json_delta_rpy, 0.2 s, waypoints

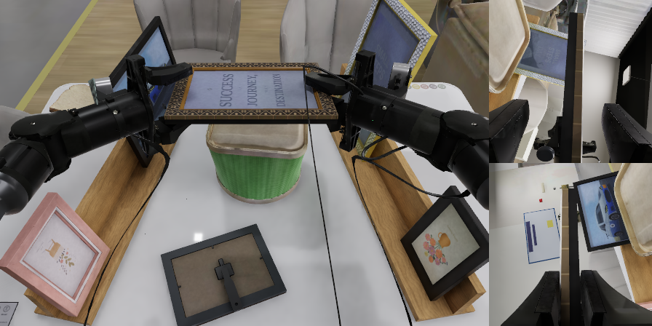R 471 -101 352, 68 73 -13, -19 1 -98, 15. L 465 101 350, 65 -74 -14, 20 -1 98, 61. Camera 3 6 706, 67 1 -75, 0 -100 -1

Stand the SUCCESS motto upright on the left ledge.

{"right": {"position": {"x": 0.0, "y": 0.1, "z": 0.0}, "grip": 0.00}, "left": {"position": {"x": 4.3, "y": -4.1, "z": 1.9}, "rotation": {"roll": 0.7, "pitch": -0.6, "yaw": 1.1}, "grip": 0.75}}
